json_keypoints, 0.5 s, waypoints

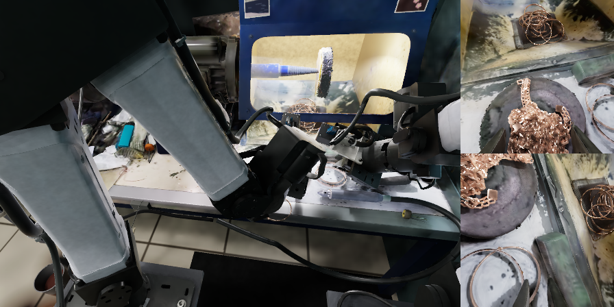R 319 -143 21, 53 43 -73, 84 -32 43, 15. L 283 -24 36, 82 -19 -55, -23 -97 -1, 60. Camera -77 -1 430, 69 18 -70, 17 -98 -9
{"right": {"points": [254.9, -194.0, 108.1, 304.1, -137.1, 13.0, 333.8, -148.3, 28.1]}, "left": {"points": [185.5, -2.0, 102.2, 274.4, -63.2, 36.1, 292.4, 14.7, 36.5]}}

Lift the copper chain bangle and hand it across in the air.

{"right": {"points": [251.2, -193.7, 101.9, 301.6, -136.2, 8.5, 323.5, -144.1, 18.9]}, "left": {"points": [186.1, -1.5, 98.3, 272.3, -70.9, 31.1, 294.2, 24.1, 31.9]}}
